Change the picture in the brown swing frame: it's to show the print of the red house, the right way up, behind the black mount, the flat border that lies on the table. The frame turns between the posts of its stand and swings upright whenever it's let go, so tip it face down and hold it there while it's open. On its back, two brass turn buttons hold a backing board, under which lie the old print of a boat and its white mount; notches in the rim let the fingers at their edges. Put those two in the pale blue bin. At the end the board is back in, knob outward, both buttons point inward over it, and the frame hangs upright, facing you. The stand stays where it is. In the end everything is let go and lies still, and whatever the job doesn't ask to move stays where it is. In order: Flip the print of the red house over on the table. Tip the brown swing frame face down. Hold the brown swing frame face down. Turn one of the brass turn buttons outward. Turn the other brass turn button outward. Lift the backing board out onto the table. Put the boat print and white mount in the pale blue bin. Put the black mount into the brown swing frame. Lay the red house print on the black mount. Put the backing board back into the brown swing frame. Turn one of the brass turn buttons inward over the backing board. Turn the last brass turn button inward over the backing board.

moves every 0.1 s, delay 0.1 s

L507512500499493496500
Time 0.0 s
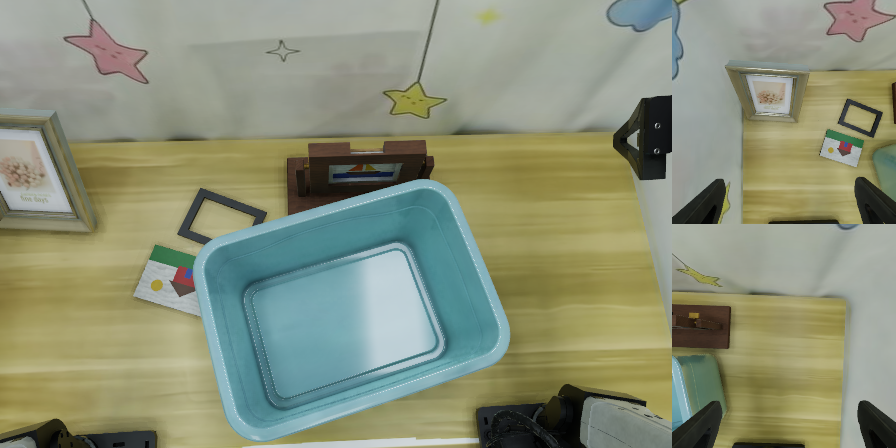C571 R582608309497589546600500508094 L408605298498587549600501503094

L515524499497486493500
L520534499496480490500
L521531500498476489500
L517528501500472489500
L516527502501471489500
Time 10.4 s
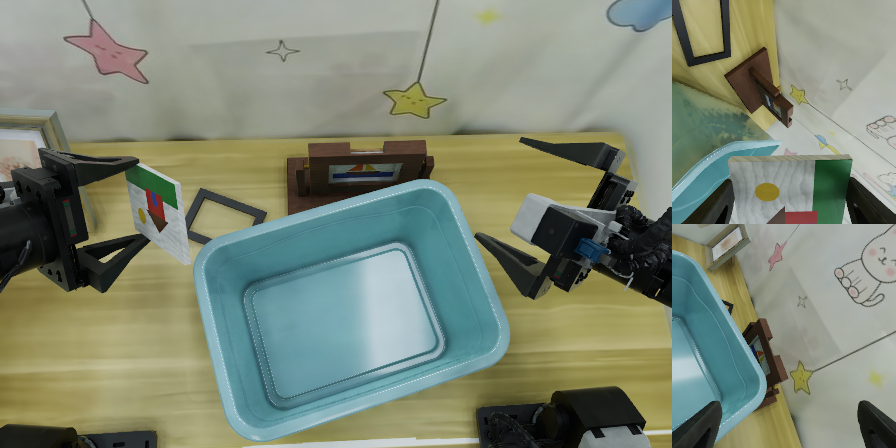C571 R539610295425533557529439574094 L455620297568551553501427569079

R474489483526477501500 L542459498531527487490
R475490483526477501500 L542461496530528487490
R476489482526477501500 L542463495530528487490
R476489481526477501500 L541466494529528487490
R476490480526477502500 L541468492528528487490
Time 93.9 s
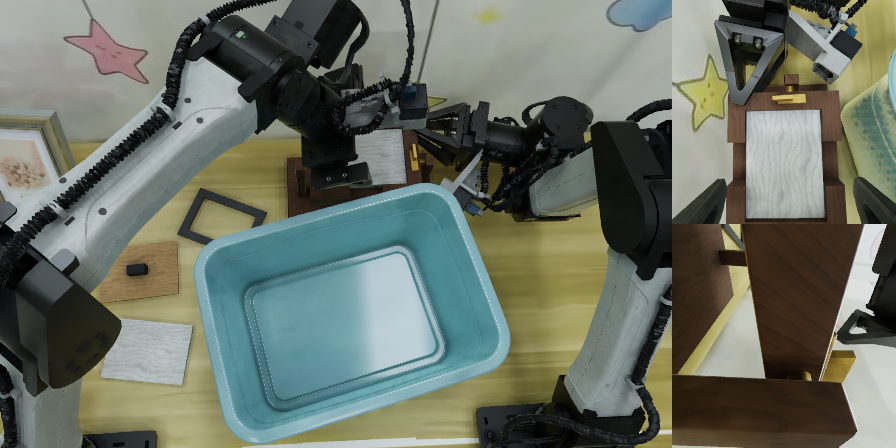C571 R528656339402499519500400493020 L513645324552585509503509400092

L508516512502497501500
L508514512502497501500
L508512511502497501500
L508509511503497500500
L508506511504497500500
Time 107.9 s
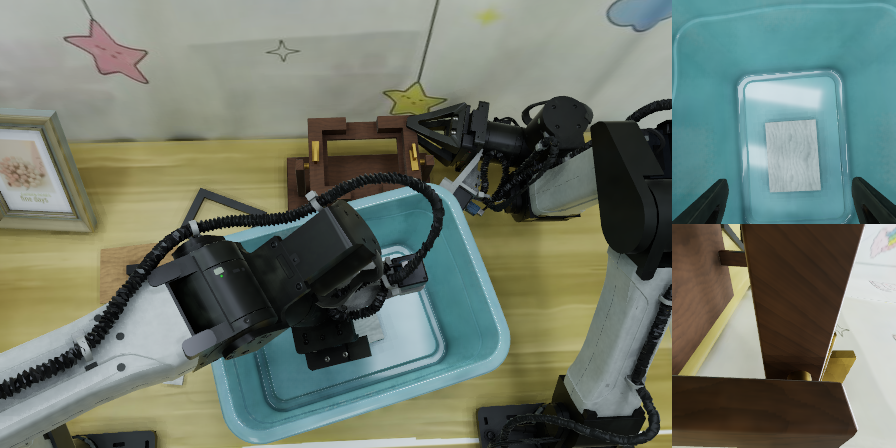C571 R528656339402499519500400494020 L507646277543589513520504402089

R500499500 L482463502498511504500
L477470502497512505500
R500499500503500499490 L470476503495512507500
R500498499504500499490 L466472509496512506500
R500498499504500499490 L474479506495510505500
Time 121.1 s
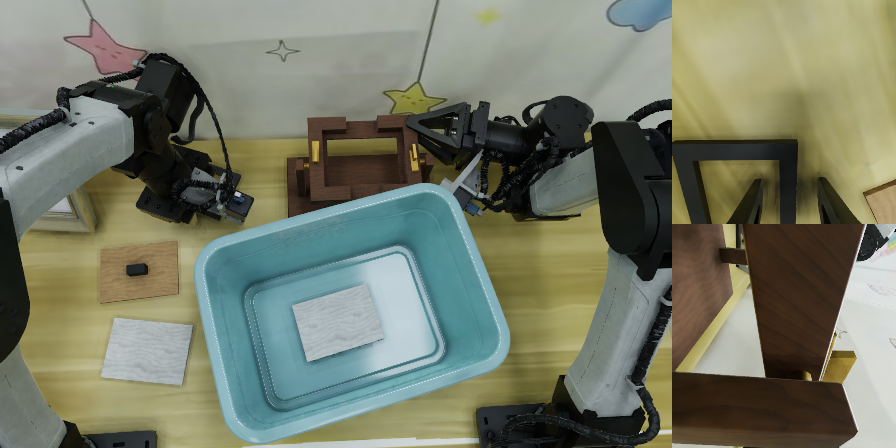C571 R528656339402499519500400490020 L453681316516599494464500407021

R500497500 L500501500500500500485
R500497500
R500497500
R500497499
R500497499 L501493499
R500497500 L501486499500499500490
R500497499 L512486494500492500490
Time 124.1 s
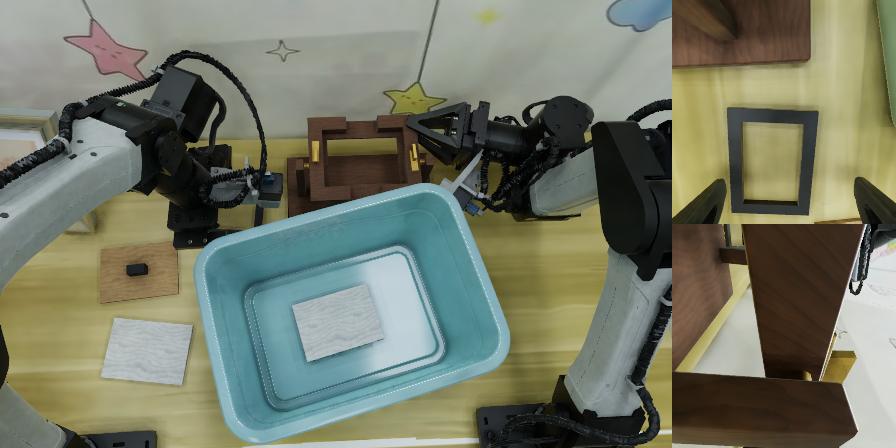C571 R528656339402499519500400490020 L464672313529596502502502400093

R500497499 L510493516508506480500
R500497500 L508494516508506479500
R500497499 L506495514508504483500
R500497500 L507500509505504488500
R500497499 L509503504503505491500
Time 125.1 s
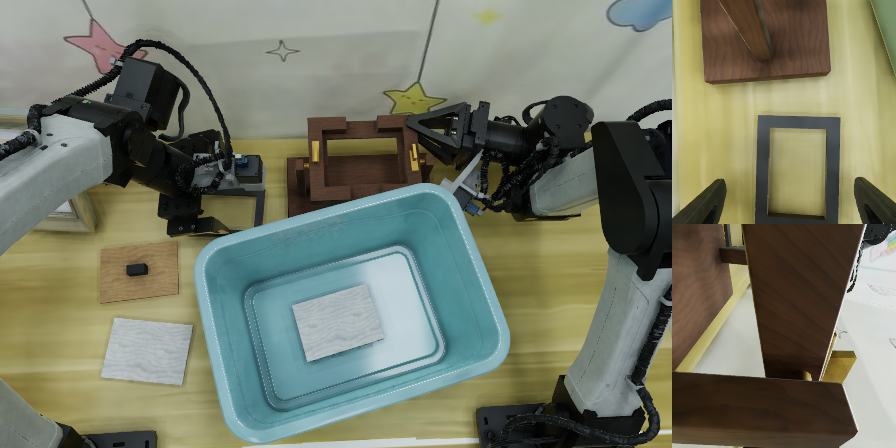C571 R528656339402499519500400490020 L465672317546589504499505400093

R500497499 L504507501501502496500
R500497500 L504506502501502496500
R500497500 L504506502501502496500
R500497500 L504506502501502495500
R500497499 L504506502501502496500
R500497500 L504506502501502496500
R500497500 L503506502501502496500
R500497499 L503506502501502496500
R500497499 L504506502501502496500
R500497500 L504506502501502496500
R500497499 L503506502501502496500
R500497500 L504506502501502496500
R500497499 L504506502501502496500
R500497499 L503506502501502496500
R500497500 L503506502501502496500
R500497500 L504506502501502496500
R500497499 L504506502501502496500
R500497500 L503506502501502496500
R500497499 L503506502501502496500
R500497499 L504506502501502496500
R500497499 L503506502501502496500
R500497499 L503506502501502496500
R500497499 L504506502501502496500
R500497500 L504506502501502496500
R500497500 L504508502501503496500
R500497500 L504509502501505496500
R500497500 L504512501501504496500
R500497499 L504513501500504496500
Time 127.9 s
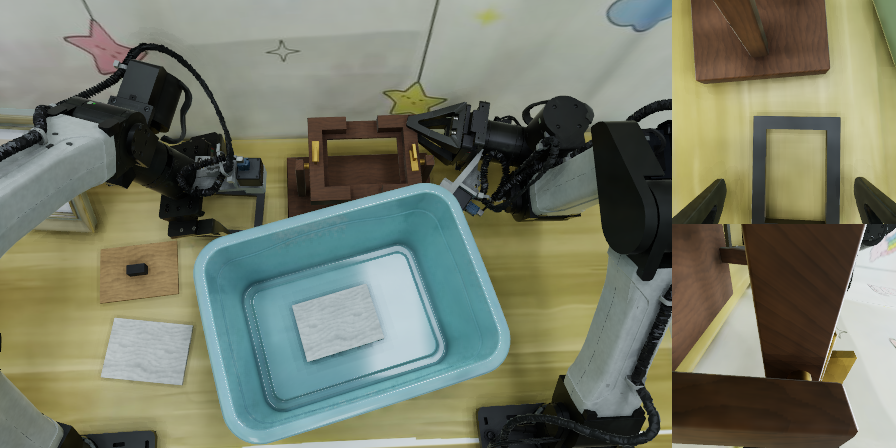C571 R528656339402499519500400490020 L465674316546589502497504400093

R500497499 L504511502500503496500
R500497500 L504512501499503496500
R500497500 L504512501499502496500
R500497500 L504510502500502496500
R500497499 L504510502500502496500
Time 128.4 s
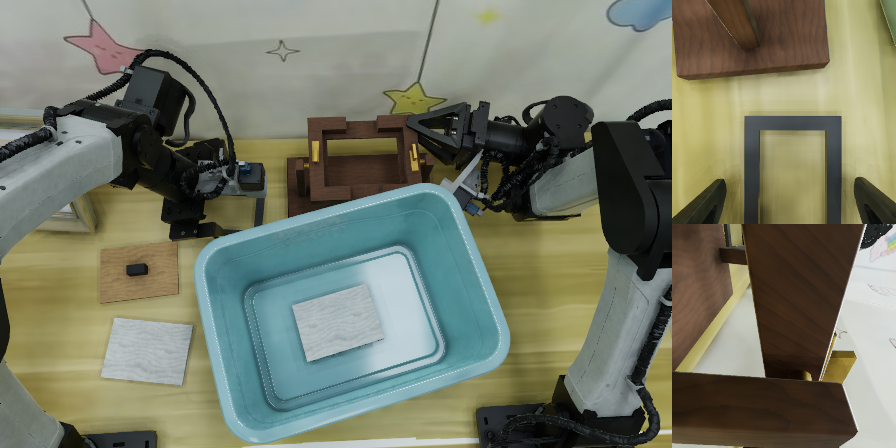C571 R528656339402499519500400490020 L465677316545589500497501400093

R500497500 L504512502500502496500
R500497500 L504511502500502496500
R500497500 L504512501499502496500
R500497500 L504512501499502496500
R500497499 L504511501499502496500
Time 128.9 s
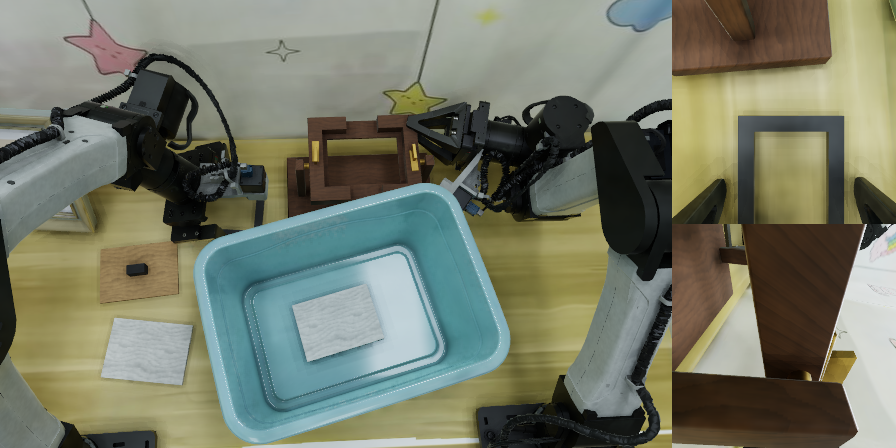C571 R528656339402499519500400490020 L465680315544590498497499400093

R500497499 L504511501499502496500
R500497500 L504512501499502496500
R500497499 L504512501499502496500
R500497499 L500500500500500500500
R500497499 L500500500
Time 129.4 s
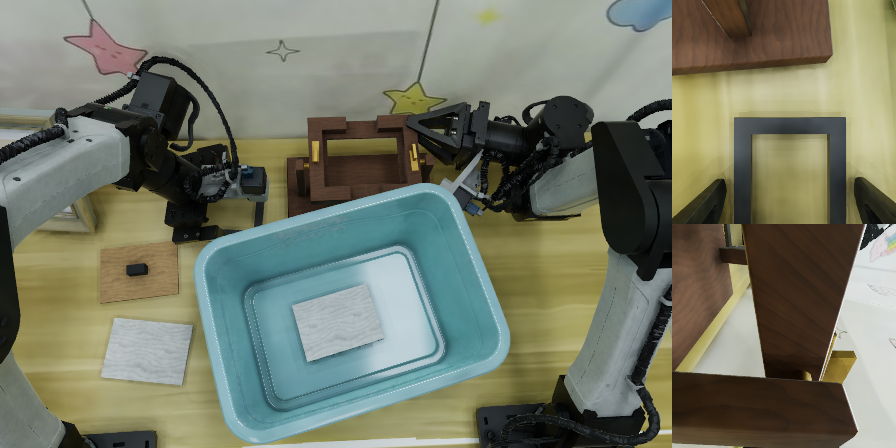C571 R528656339402499519500400490020 L465680315545589497496499400093

R500497500
R500497500
R500497500 L499501500500500500466
R500497499 L499501500500500500466
R500497500 L500500500500500500481
R500497500 L500500500500500500481
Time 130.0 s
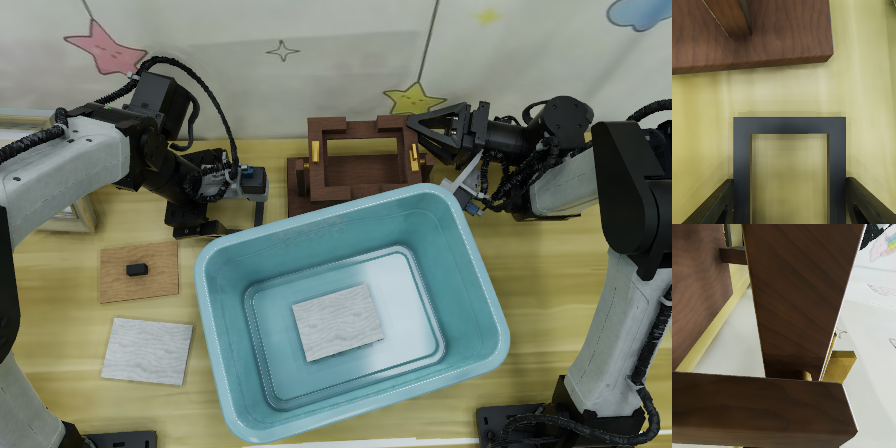C571 R528656339402499519500400490020 L465680315545589497496499400079

R500497499 L500500500500500500481
R500497499 L500486500
R500497500 L500471500
R500497500 L499449502501497500490
R500497499 L499431505502495499490
R500497499 L506421506503494500490
R500497500 L513421504502494500490
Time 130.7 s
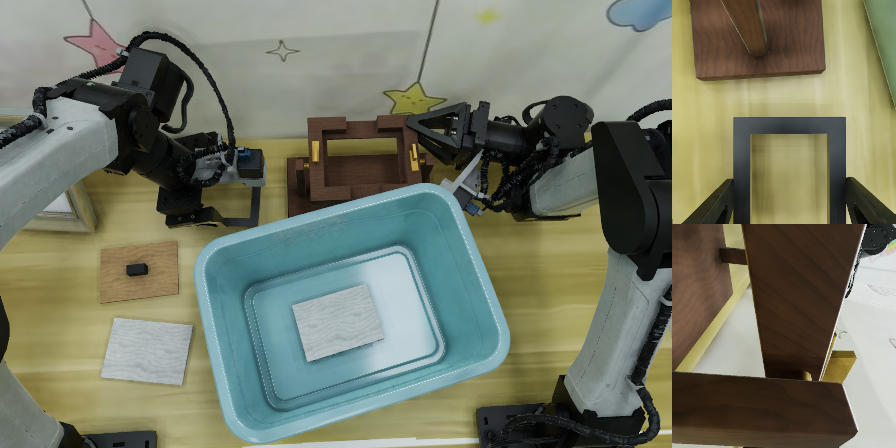C571 R528656339402499519500400490020 L465664319544590501500501400079

R500497499 L524433500500495501490
R500497500 L535442496498497501490
R500497500 L540456495498499501490
R500497499 L540471497497499501490
R500497500 L537488499495499502490
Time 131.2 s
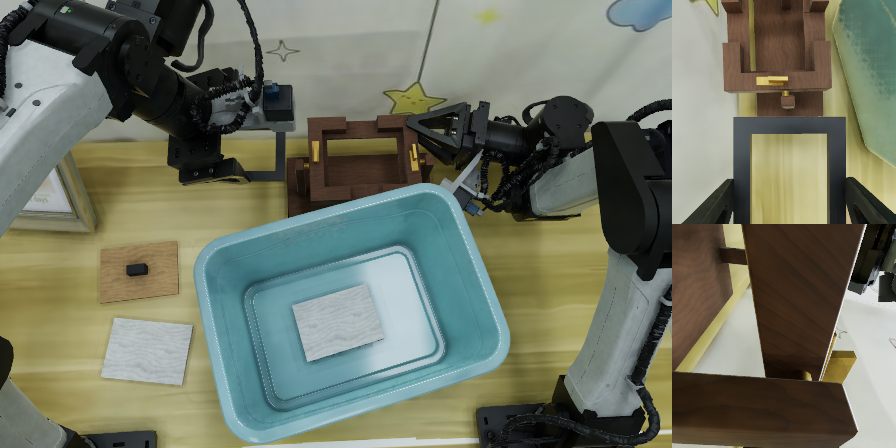C571 R528656339402499519500400490020 L479638321545589508502508400079

R500497499 L537500501495499503490
R500497499 L540501503497499502490
R500497499 L542499504
R500497500 L544500506500498500490
R500497500 L544504506
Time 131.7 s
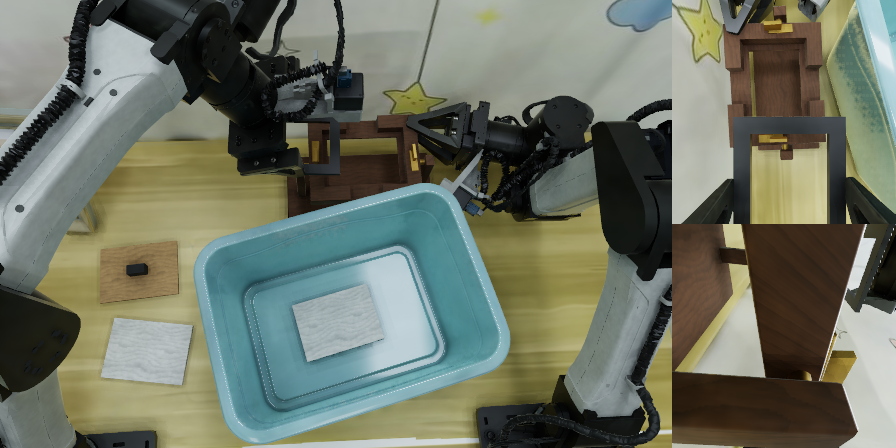C571 R528656339402499519500400490020 L496636322543590505500506400079

R500497499 L542508506500497499490
R500497499 L530508505
R500497499 L525512506500497499490
R500497499 L523512507500497499490
R500497500 L524513509501497499490
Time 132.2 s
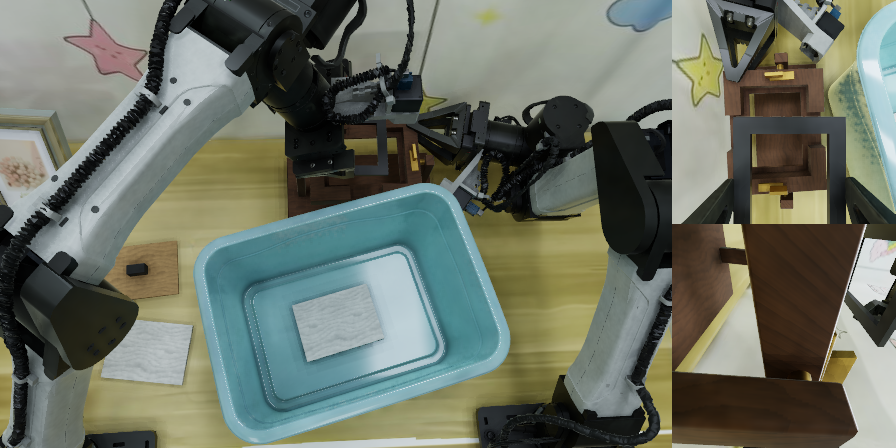C571 R528656339402499519500400490020 L507638322542590506503505400079

R500497500 L523513508501497499490
R500497499 L519511506
R500497500 L514510507501498499490
R500497500 L511510508
R500497499 L509511509501499499490
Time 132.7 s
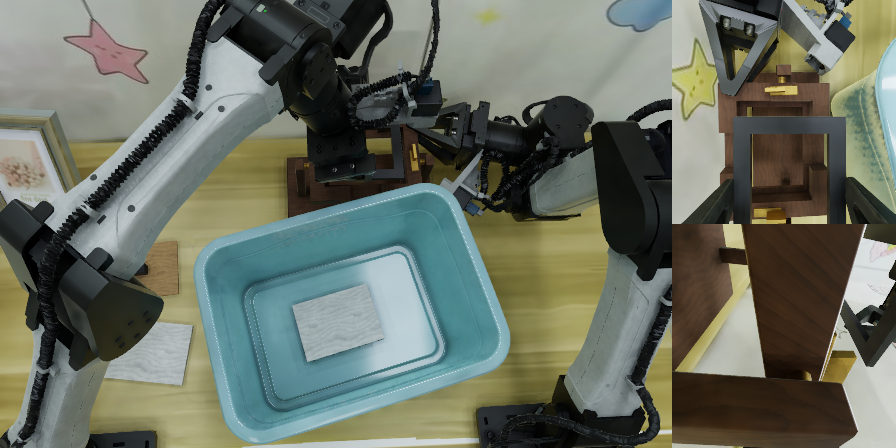C571 R528656339402499519500400490020 L512642322541591505505503400079

R500497500 L509513508500500499490
R500497499 L509515508
R500497499 L509515507500501499490
R500497500 L508510507
R500497500 L508508507
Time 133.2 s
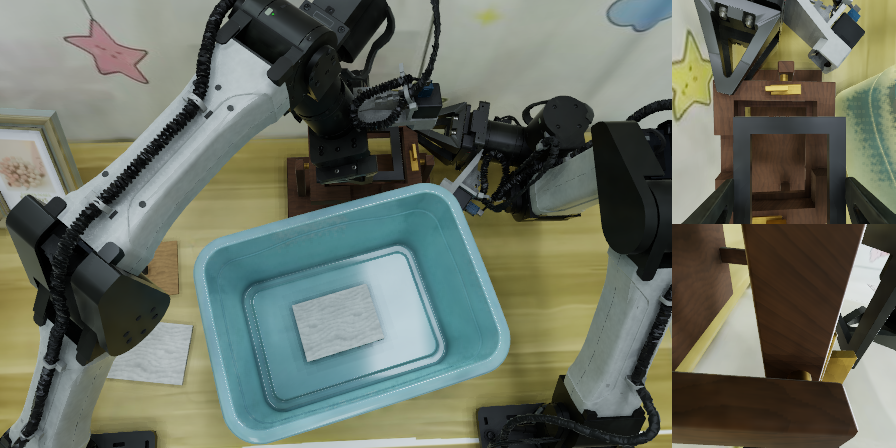C571 R528656339402499519500400490020 L512645323539592504506501400079

R500497499 L508507506
R500497500 L508505506
R500497499 L508504506
R500497499 L508504506502501498490
R500497500 L508504506
R500497499 L508504506
R500497500 L508504506
R500497500 L508504506
R500497499 L508504506
R500497500 L508504506
R500497500 L508505506
R500497500 L508505506
R500497499 L508505506
R500497500 L508504506
R500497499 L507504506
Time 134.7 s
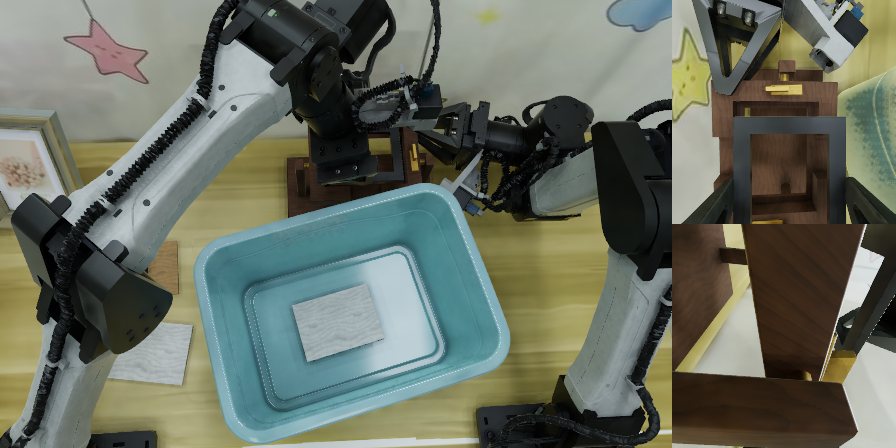C571 R528656339402499519500400490020 L512645323539592504506501400079

R500497500 L507505505
R500497499 L507505505
R500497499 L507505505
R500497500 L507505505
R500497500 L507505505
R500497499 L507505505
R500497499 L507505505
R500497500 L506504504
R500497500 L506502503
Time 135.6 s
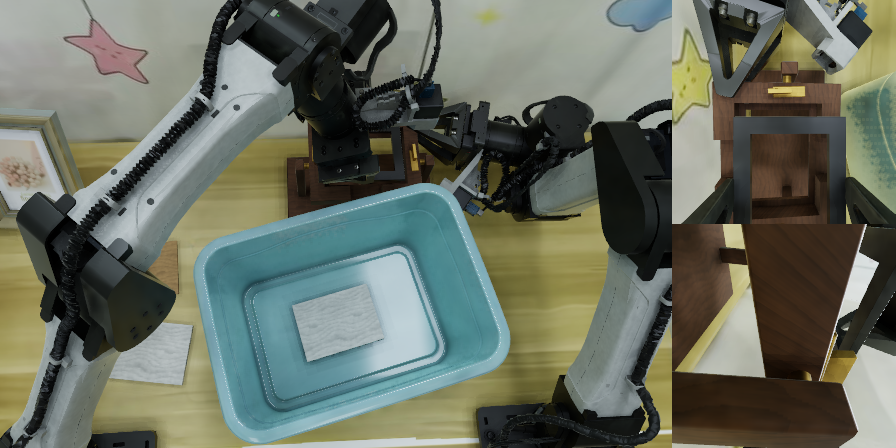C571 R528656339402499519500400490020 L513647324539592503506501400079

R500497500 L505499503502501498490
R500497500 L505498503502501498490
R500497499 L505498504502500498490
R500497499 L504499504
R500497499 L504501504
R500497500 L504501504
R500497499 L504501503
R500497499 L503502502
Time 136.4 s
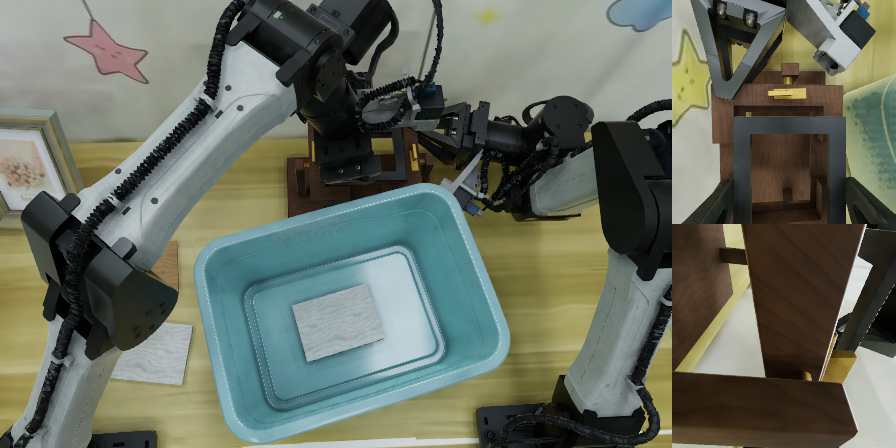C571 R528656339402499519500400490020 L513647324539592504506502400079

R500497499 L503502502
R500497500 L503502502
R500497500 L502502501
R500497499 L502502501
R500497500 L503502501
R500497500 L502502501
R500497499 L502502501
R500497500 L502502501
R500497499 L502502501
R500497499 L502502501
R500497500 L502502501
R500497500 L502502501
R500497499 L502501501
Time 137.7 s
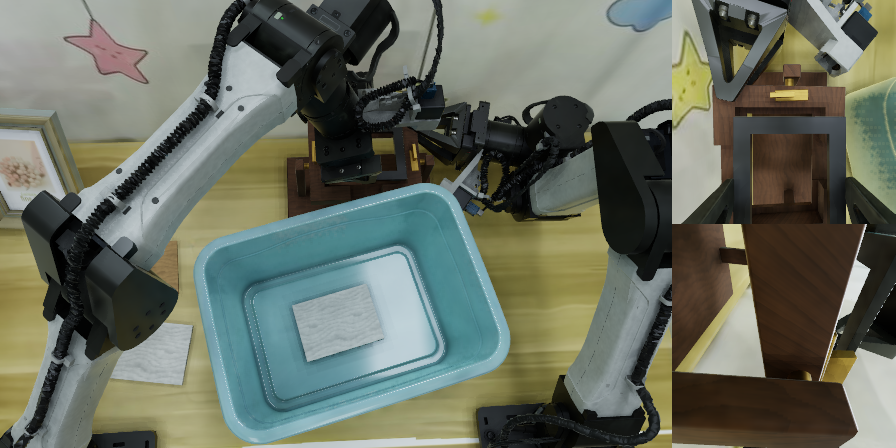C571 R528656339402499519500400490020 L514648324540592504506502400079

R500497499 L502498501
R500497499 L502497500
R500497500 L501497500
R500497499 L501497500
R500497500 L500497500
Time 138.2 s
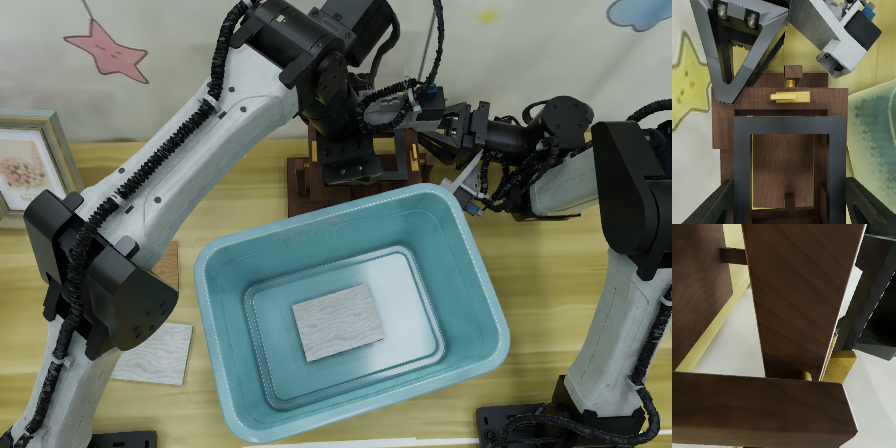C571 R528656339402499519500400490020 L514648325540592504506502400079

R500497500 L500497500
R500497499 L500497500
R500497499 L500497500
R500497499 L500497500
R500497500 L500498500
R500497500 L501499500499500500490
R500497499 L500501500
R500497499 L501503500
R500497499 L500505499498500501490
R500497499 L500508499
R500497500 L500510499
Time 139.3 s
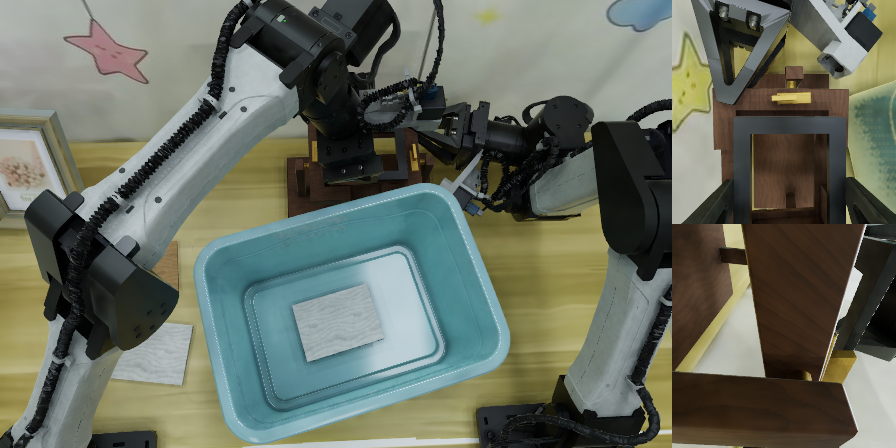C571 R528656339402499519500400490020 L514648325540592504506502400079

R500497500 L500510499497500501490
R500497499 L500511499497500502490
R500497499 L500511500497500501490
R500497499 L500508499
R500497499 L500503500
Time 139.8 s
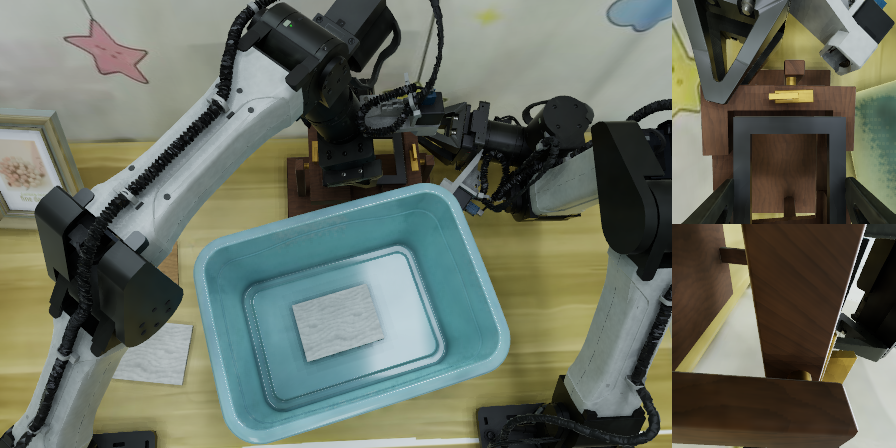C571 R528656339402499519500400490020 L514652325538592502506500400079

R500497500
R500497499
R500497499
R500497500
R500497499
R500497500
R500497499
R500497499 L501499499
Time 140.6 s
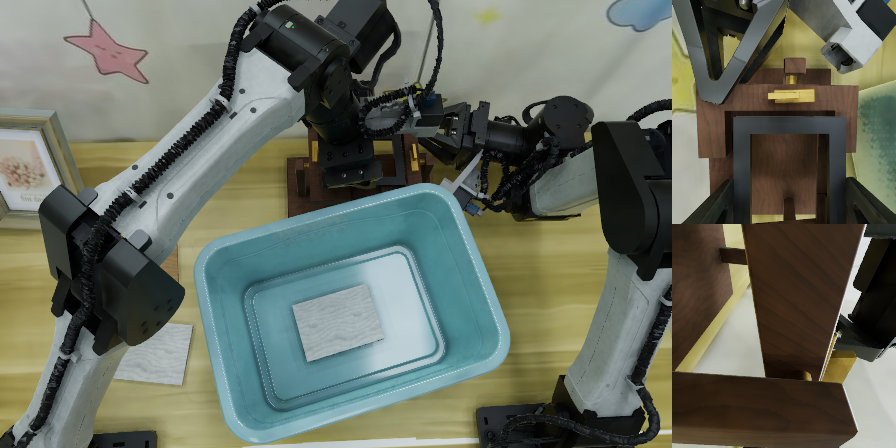C571 R528656339402499519500400490020 L514653325538593502506500400079

R500497499 L501497499
R500497499 L501497499
R500497499 L501497499
R500497500 L500498499
R500497499 L500498499
R500497499 L500498499
R500497499 L500498499
R500497499 L500498499
R500497499 L500498499
R500497500 L500498499
R500497499 L500498499
R500497499
R500497499
R500497499
R500497500
R500497499 L507495511506499497490
R500497499 L514491523511499493490
R500497500 L516490523511500491490
R500497500 L517489520509501491490
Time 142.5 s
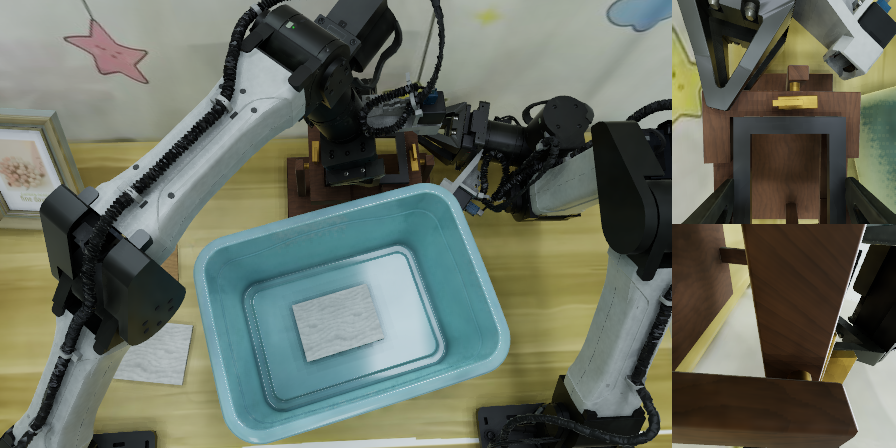C571 R528656339402499519500400490020 L515652325540592503506501400079

R500497499 L517490515507501491490
R500497500 L518491511506502490490
R500497499 L511493518510500494490
R500497499 L506495525513498499490
R500497500 L511495519510500495490
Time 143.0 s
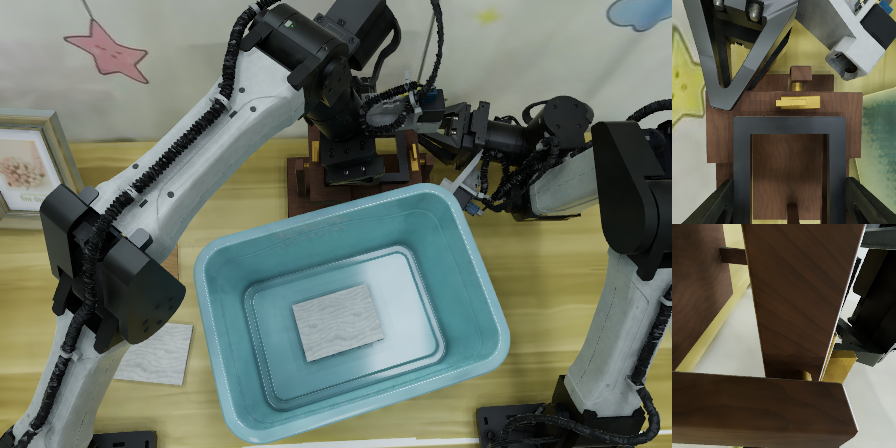C571 R528656339402499519500400490020 L515652326540591503506501400079

R500497499 L516494512506502491490
R500497499 L512497518509500494490
R500497500 L508500523513499496490
R500497499 L510503519511500494490
R500497499 L512505516510501493490
R500497500 L511505515510501493490
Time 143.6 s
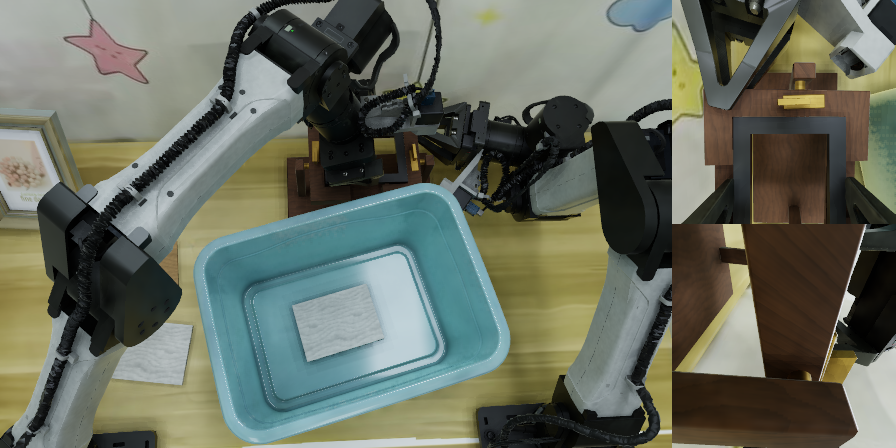C571 R528656339402499519500401490020 L515656326540592504506501400079

R500497499 L509499514510500494490
R500497499 L508500515510500495490
R500497500 L506502513508500496490
R500497500 L505504511507500497490
R500497499 L504505509506500497490
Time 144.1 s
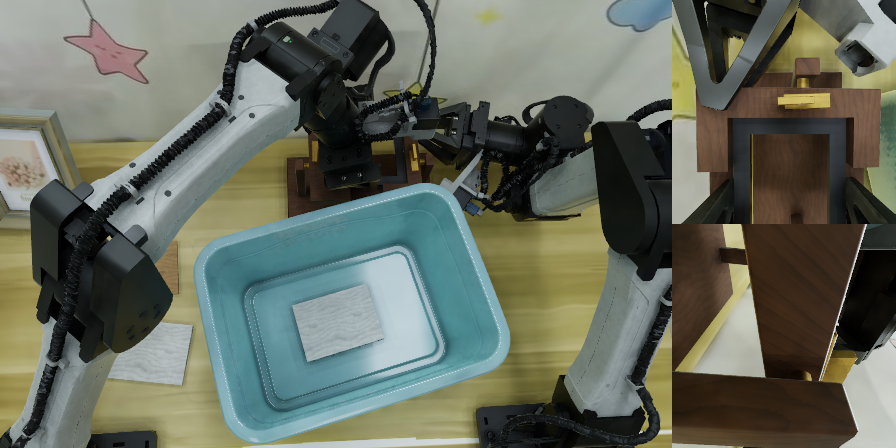C571 R528656339402499519500400490020 L515656327542591505506503400079

R500497499 L502507507505500498490
R500497500 L501508506504500499490
R500497500 L501508506504500499490
R500497499 L501508506504500500490
R500497500 L501508506504500500490
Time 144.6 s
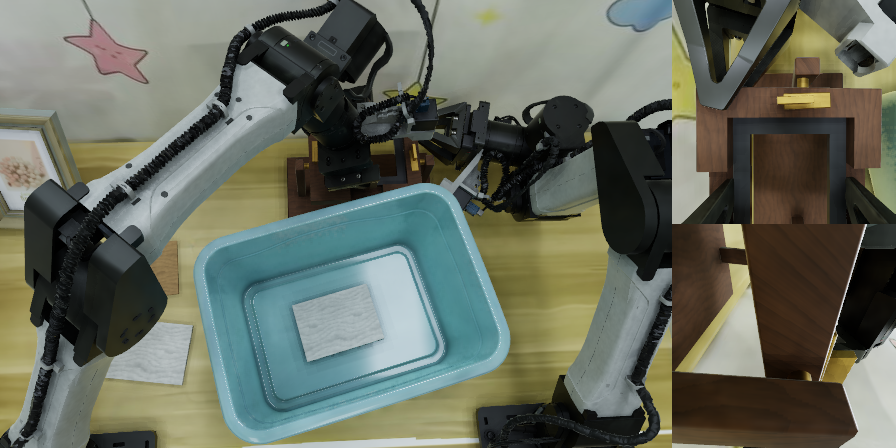C571 R528656339402499519500400490020 L515657327543590506506504400079

R500497500 L501508506504500500490
R500497499 L501507506504500500490
R500497499 L501507506503500500490
R500497499 L501507506503500500490
R500497500 L501507506504500500490
R500497500 L501507506504500500490
R500497499 L501507506503500500490
R500497499 L500505503502500500490
R500497499 L499502500500500500490
R500497500 L499502500500500500514
R500497499 L499502500500500500513
R500497500 L499502500500500500510
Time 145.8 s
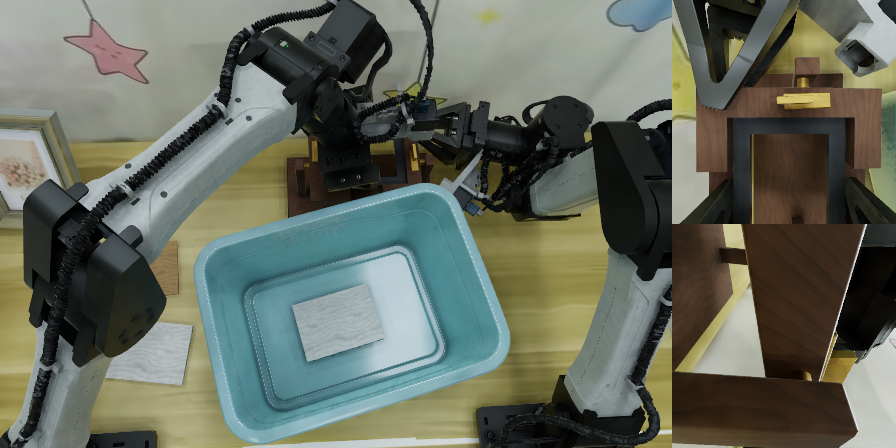C571 R528656339402499519500400490020 L515657326543590506506504400091

R500497500
R500497499
R500497499 L500502499
R500497500 L500490499502500498500
R500497500 L500477500505500497500
R500497499 L494464498506503496500
R500497499 L488450497508505495500
R500497500 L475447494509507496500
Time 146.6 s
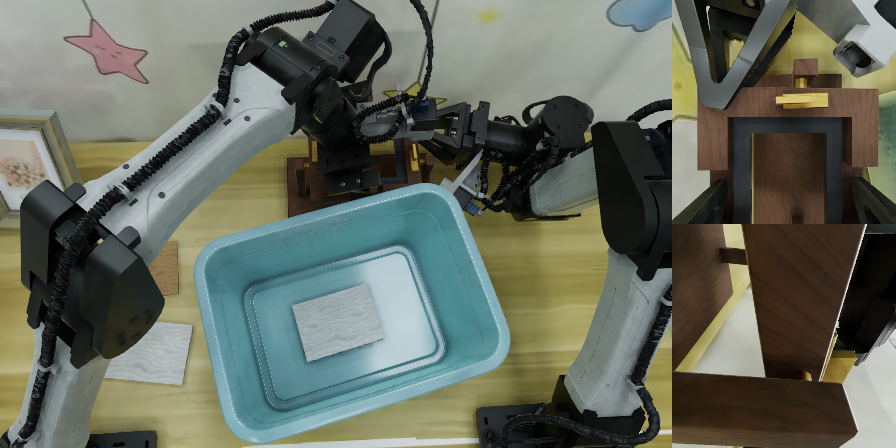C571 R528656339402499519500400490020 L515654326545589507504506400091

R500497500 L463450491508508498500
R500497499 L454459489506508500500
R500497499 L465474491504506501500
R500497499 L465482488503506501500
R500497500 L463485485502506501500
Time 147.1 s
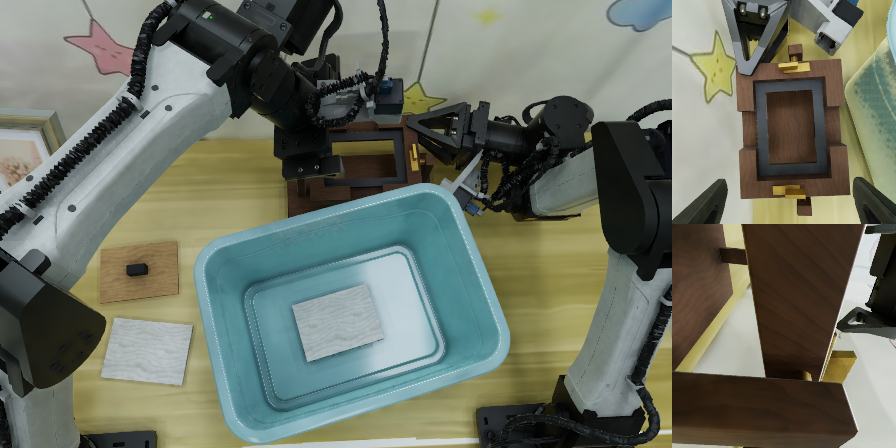C571 R528656339402499519500400490020 L503641325547587511499513401091

R500497500 L456482483503506501500
R500497499 L466478490504504500500
R500497499 L466479488505504500500
R500497500 L464484484504504500500
R500497500 L457489480503504500500
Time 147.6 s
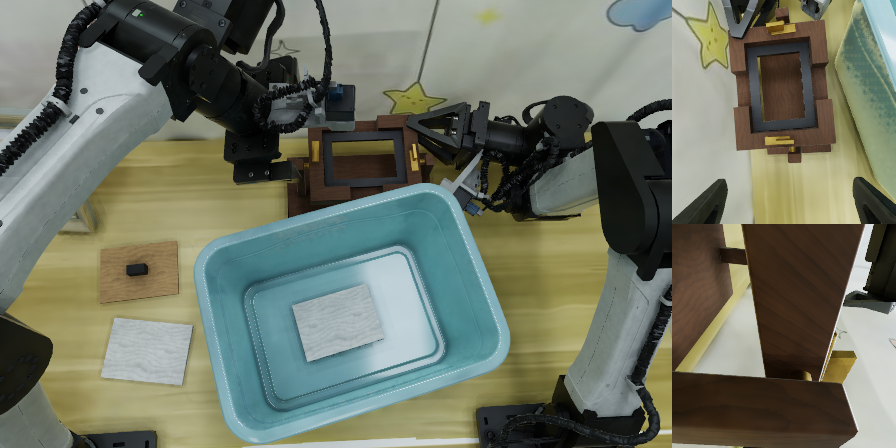C571 R528656339402499519500400490020 L489639320546588510496513401091

R500497500 L466487488504503500500
R500497499 L467486488505502499500
R500497499 L467490484505503499500
R500497499 L459493479504502500500
R500497499 L469490488506502499500
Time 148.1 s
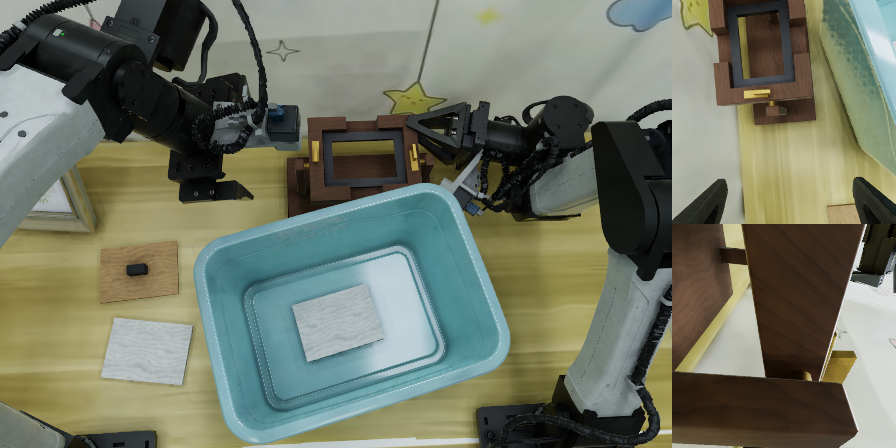C571 R528656339402499519500400490020 L474638315545589511497513401091

R500497499 L471491488506502499500
R500497499 L470496484506502499500
R500497499 L463500480505501500500
R500497499 L471495487506501499500
R500497500 L475496487507501499500
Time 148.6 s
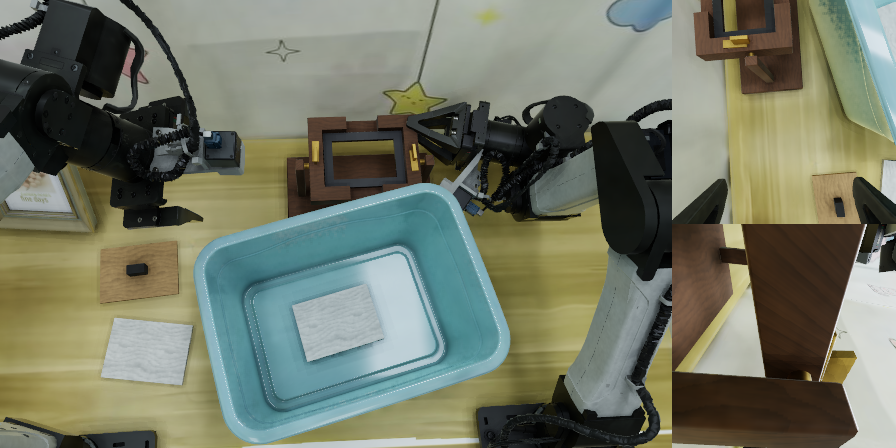C571 R528656339402499519500400490020 L460639309545588514500516401091

R500497499 L474501483507502499500
R500497500 L467507477506501500500
R500497499 L476501485506501500500
R500497500 L480503484507502500500
R500497499 L481509481507502499500
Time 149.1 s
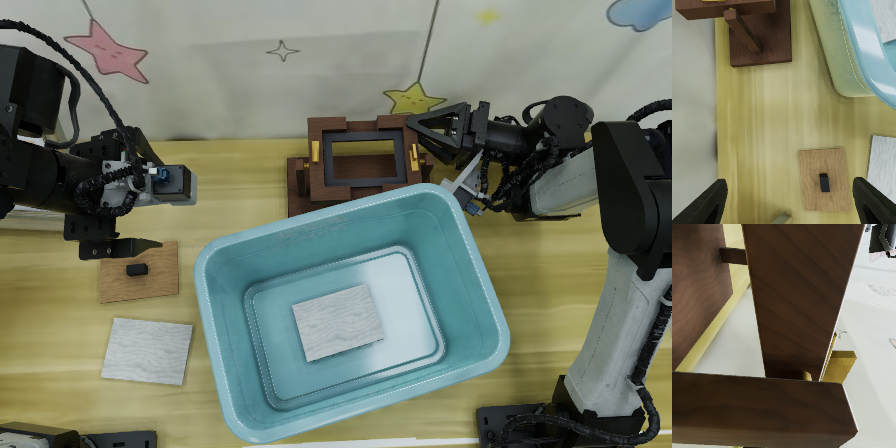C571 R528656339402499519500400490020 L450642302544588517501519402091

R500497499 L474516473506501500500
R500497500 L481508482506501500500
R500497500 L487509483507503500500
R500497499 L489514480507503500500
R500497499 L485522472506503500500
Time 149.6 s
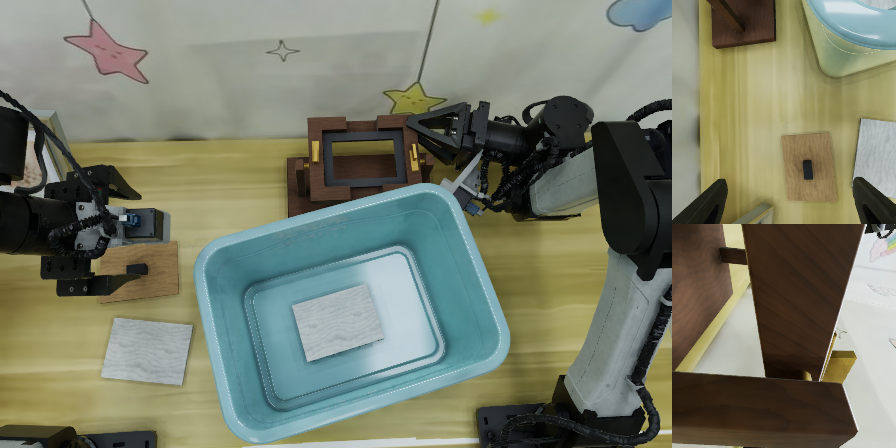C571 R528656339402499519500400490020 L442650293544588520503521402091

R500497499 L489513481506503500500
R500497499 L494513483507504500500
R500497499 L498518480507505500500
R500497499 L497526471506505500500
R500497499 L497517480506505500500
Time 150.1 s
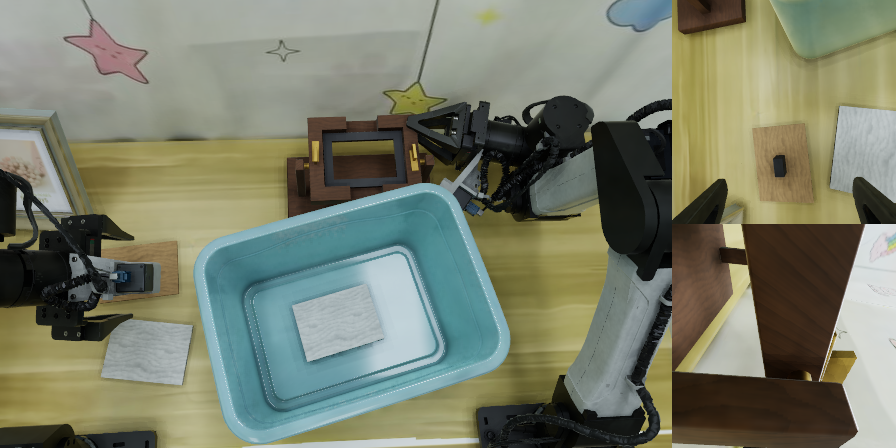C571 R528656339402499519500400490020 L439660281544587521501523403091

R500497500 L500516484507506500500
R500497500 L503517485507507500500
R500497500 L505520481505508500500
R500497499 L504517483505507500500
R500497500 L504511489505506500500
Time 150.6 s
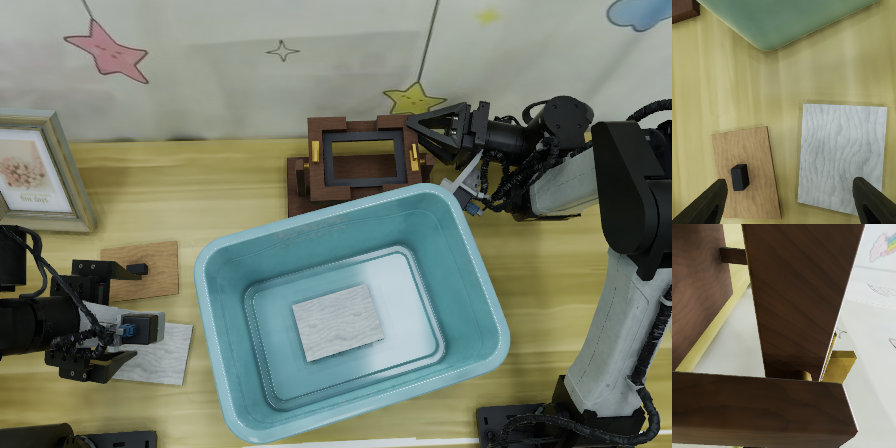C571 R528656339402499519500400490020 L439668273545587521495526403091

R500497500 L503510491502505499500
R500497499 L503509493500504499500
R500497499 L503509493498504499500
R500497500 L503510492497504499500
R500497500 L503509492497503499500
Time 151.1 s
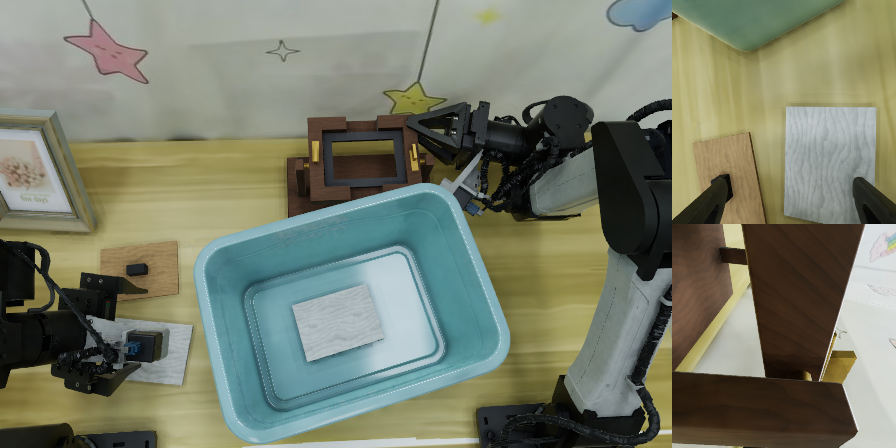C571 R528656339402499519500400490020 L440671271546587519493525403091

R500497499 L502509492497503499500
R500497499 L502509491497503499500
R500497499 L502507492498503499500
R500497499 L502505494
R500497500 L502502496
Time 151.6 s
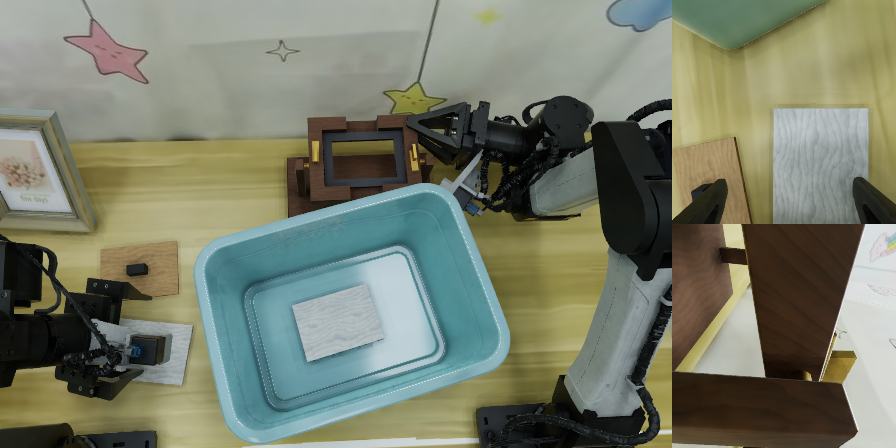C571 R528656339402499519500400490020 L440674269547587515491522403091

R500497499 L502502496
R500497499 L502502496
R500497499 L502502496
R500497499 L502502496
R500497499 L502502495
R500497499 L501502495
R500497500 L501502495
R500497500 L501502495
R500497499 L502502495
R500497499 L502502495
R500497500 L502502495
R500497499 L502502495
R500497499 L502502495
R500497500 L501501496
R500497500 L501501497
R500497500 L501501497
R500497499 L501501497
R500497499 L501501497
R500497499 L501501497
R500497499 L501501497
R500497500 L501501497
R500497500 L501501497
R500497499 L501501497
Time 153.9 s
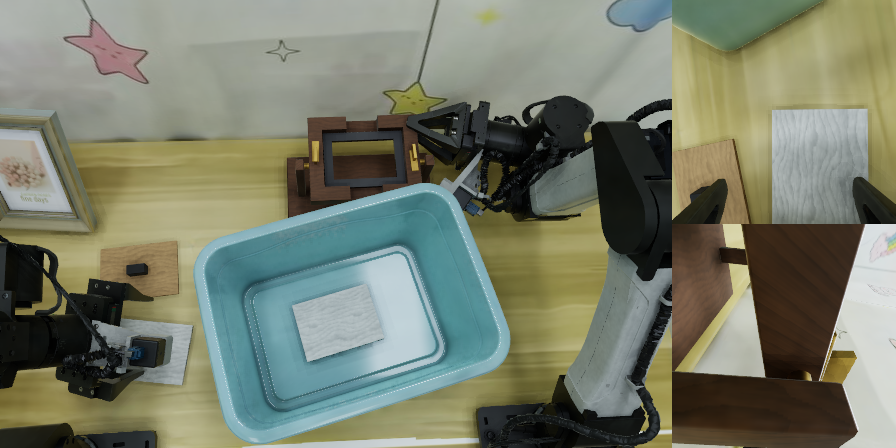C571 R528656339402499519500400490020 L440674269548587515490522403091

R500497499 L501501497
R500497500 L501500498
R500497499
R500497499
R500497499
R500497500 L501501497498500500500
R500497500 L503503495497501500500
R500497499 L503503494497501500500
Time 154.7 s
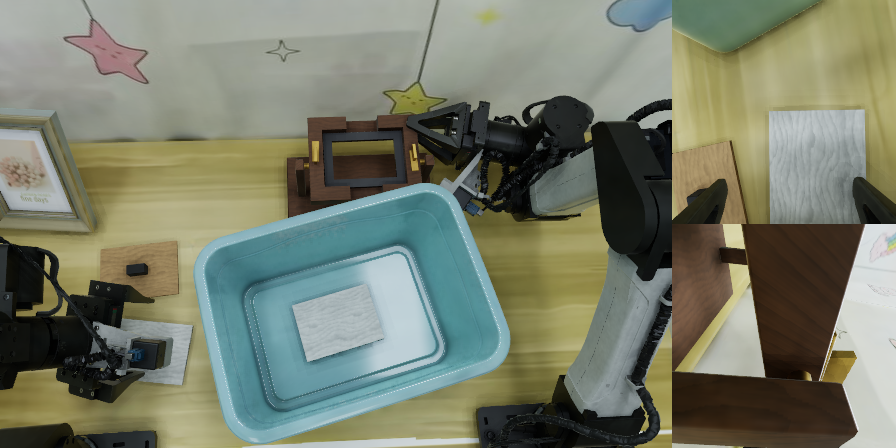C571 R528656339402499519500400490020 L441674268548587514489522403091

R500497499 L502505493495501500500
R500497500 L501507493493500500500
R500497500 L501508492492500500500
R500497499 L501507492492500500500
R500497499 L500507492492499500500
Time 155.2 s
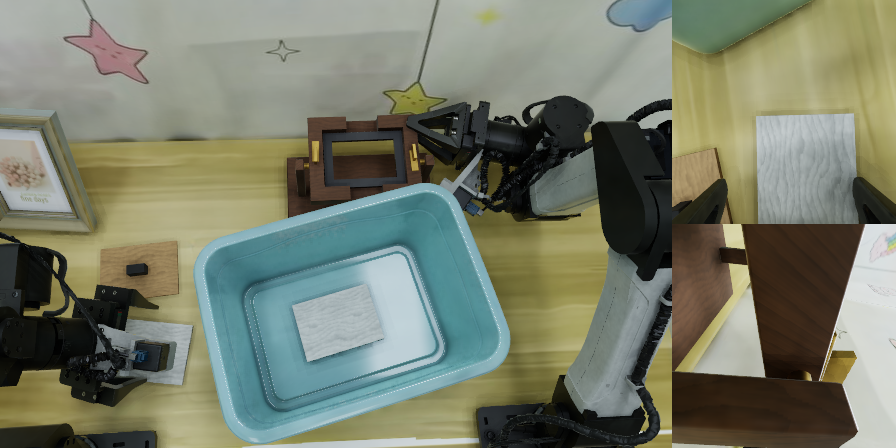C571 R528656339402499519500400490020 L441677266548587508488515402091

R500497499 L500507493493499500500
R500497500 L500507492492499500500
R500497500 L500507492492499500500
R500497500 L500507492492499500500
R500497500 L500507492492499500500
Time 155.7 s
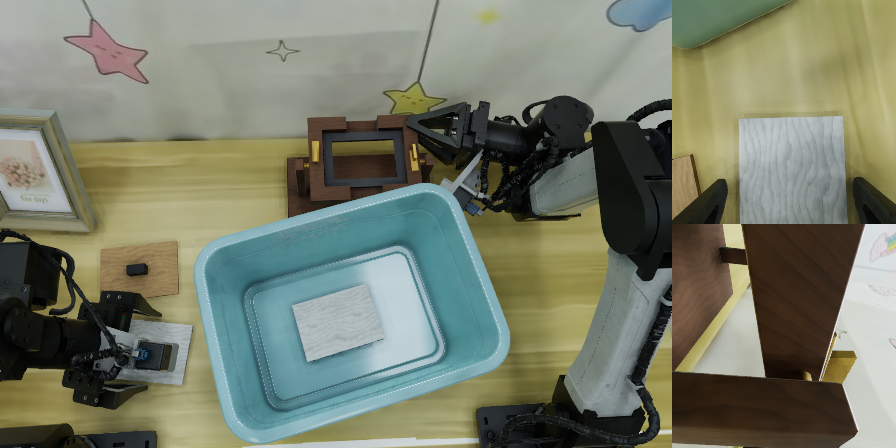C571 R528656339402499519500400490020 L441679264549587500488507401091

R500497499 L500507491492499500500
R500497500 L500506492492499500500
R500497500 L500500500500500500500
R500497499 L500500500500500500500
R500497499
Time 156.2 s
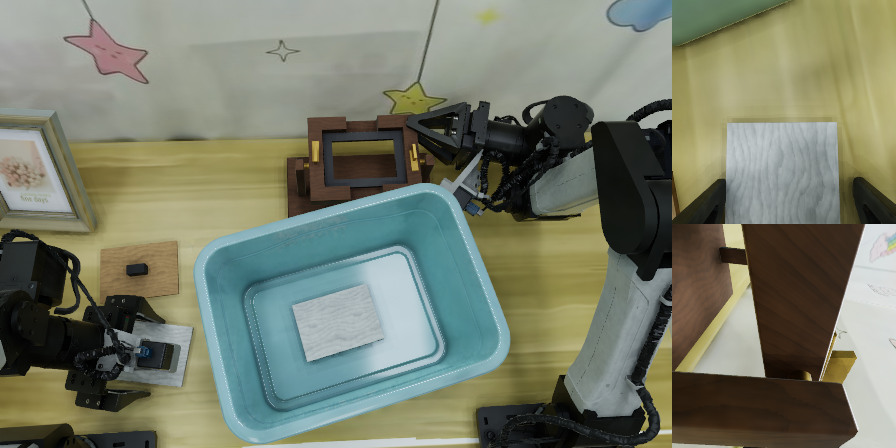C571 R528656339402499519500400490020 L442680262551586496489502401091

R500497500
R500497500
R500497499 L499500500500500501468
R500497499 L499500500500500501468
R500497500 L499500500500500501481
R500497500 L499500500500500501481
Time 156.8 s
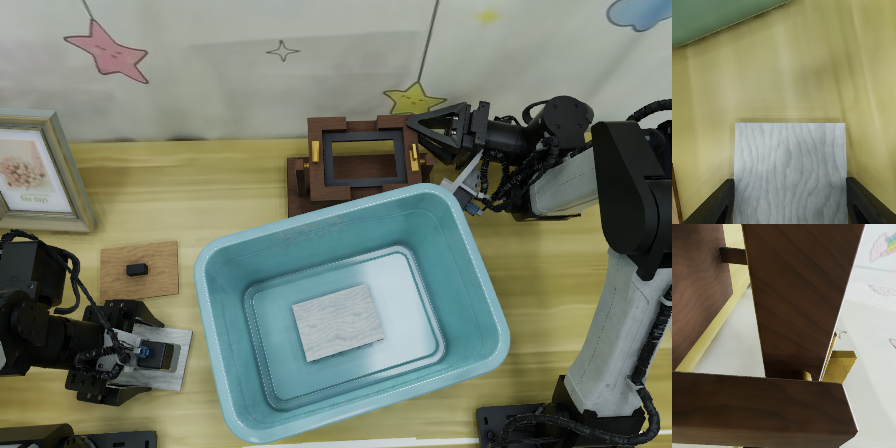C571 R528656339402499519500401490020 L442680262551586496489502401079

R500497500 L499500500500500501481
R500497499 L499485500
R500497499 L499469500
R500497500 L495457517500496502490
R500497499 L492452532498491502490
R500497499 L491454542495488503490
